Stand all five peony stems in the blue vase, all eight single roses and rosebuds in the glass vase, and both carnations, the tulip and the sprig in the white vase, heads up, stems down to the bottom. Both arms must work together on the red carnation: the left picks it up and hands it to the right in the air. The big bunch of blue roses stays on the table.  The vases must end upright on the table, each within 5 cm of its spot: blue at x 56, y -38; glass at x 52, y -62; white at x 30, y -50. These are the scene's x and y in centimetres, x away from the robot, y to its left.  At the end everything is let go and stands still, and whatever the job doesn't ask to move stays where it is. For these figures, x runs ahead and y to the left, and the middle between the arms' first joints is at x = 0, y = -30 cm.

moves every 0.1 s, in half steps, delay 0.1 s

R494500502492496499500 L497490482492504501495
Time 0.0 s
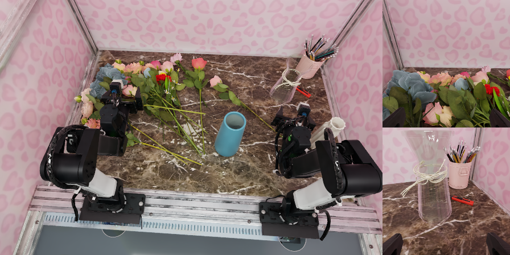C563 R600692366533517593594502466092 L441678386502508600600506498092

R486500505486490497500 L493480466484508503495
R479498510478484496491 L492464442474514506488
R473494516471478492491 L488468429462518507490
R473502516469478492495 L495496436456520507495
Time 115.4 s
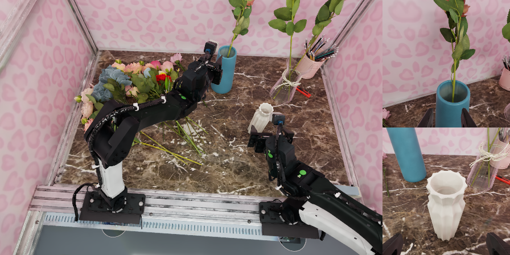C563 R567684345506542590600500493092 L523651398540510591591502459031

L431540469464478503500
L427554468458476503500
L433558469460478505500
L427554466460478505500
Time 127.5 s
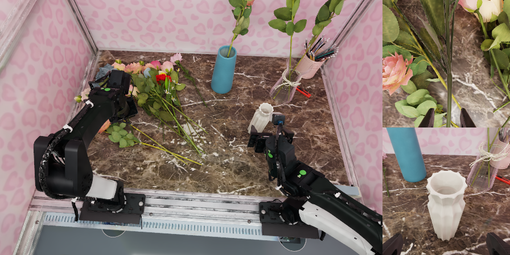C563 R567684345506542590600500493092 L438695365485594531593503536029

L502492502
L504492504
L502494504
L502498504
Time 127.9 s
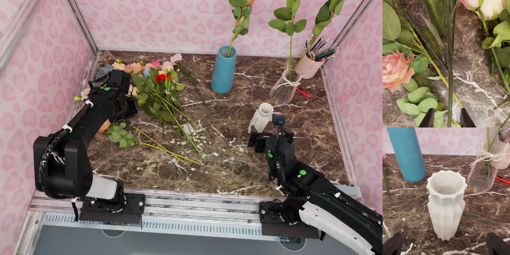C563 R567684345506542590600500493092 L438694364485594530593503536029

hold
hold
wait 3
L526494502496508498500
L552486502494516498500
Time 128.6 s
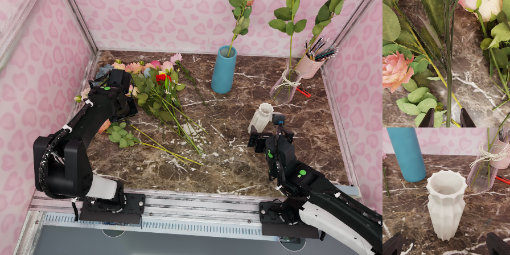C563 R567684345506542590600500493092 L438694365485594531593503536029

L577480504490522497492
L582484500486524497492
L582488496482522497495
L561496489484516497500
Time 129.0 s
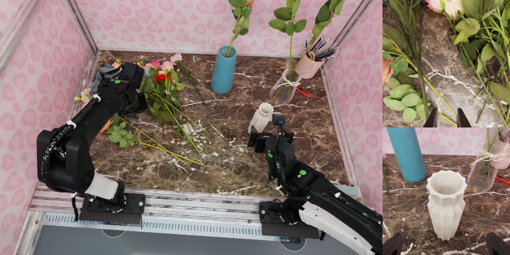C563 R567684345506542590600500493092 L450688367490594532597503524022

L563508491484516497495
L568520495482518497495
L581524504482522497500
L562522503486516497500
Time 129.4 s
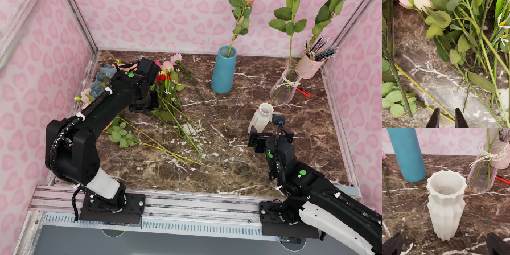C563 R567684345506542590600500493092 L464688369493596527599504511017

L539536505490510497500
L521546506492504497500
L517554511492502497500
L517556513494502496500
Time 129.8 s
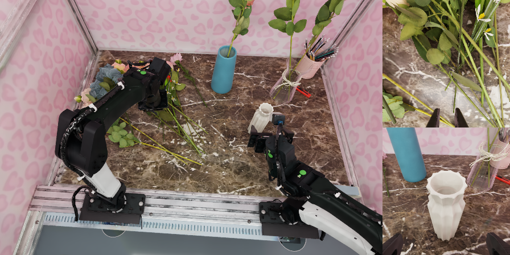C563 R567684345506542590600500493092 L468692371494597524600504508017

L515552509496502496500
L510542503496502496500
L510540501496502496500
L508540501494502498500
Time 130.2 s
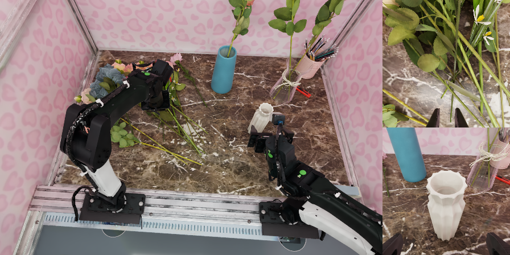C563 R567684345506542590600500493092 L470695373495597524600503508017

L508542499494502498500
L506544498494502498500
L506542498494502498500
L506540498494502498500
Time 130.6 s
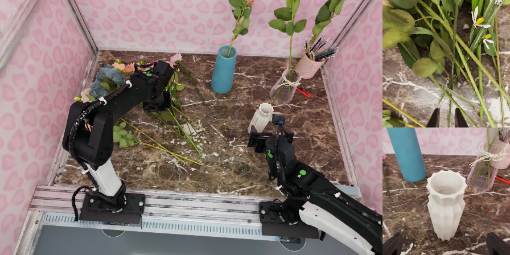C563 R567684345506542590600500493092 L470698374495597525600503508017

L506536496494502498500
L503530492494502498500
L501526490494502498500
L501526490492502499500
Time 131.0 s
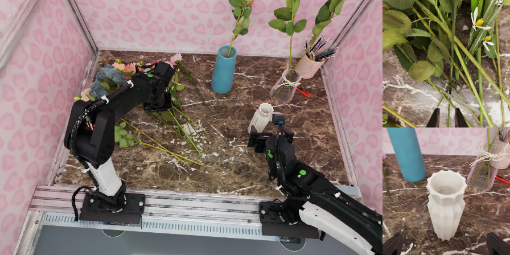C563 R567684345506542590600500493092 L471699375495597525600503508017

L501526488492502499500
L501526488492502499500
L501524490494502500500
L502514494
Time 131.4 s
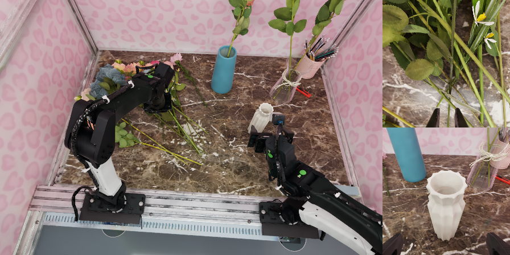C563 R567684345506542590600500493092 L471702373496597522600503507017

L502506500
hold
hold
hold
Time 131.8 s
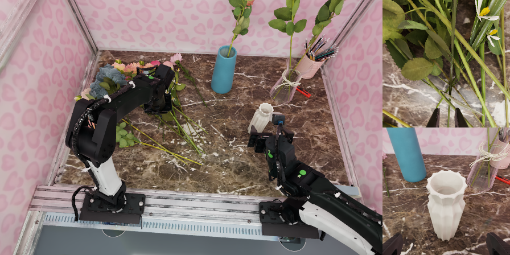C563 R567684345506542590600500493092 L471703373496597522600503507017

hold
L500510502
L502522506
L503534508
L503536510
L503530512
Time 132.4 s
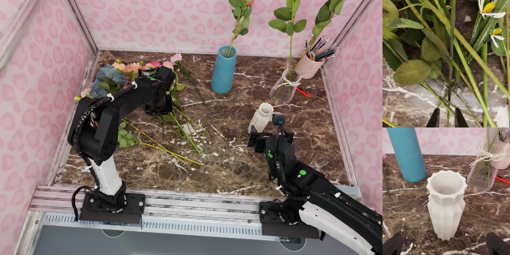C563 R567684345506542590600500493092 L471707374495598521600503507017

L503516512
L503512512
L501512510
L499516508
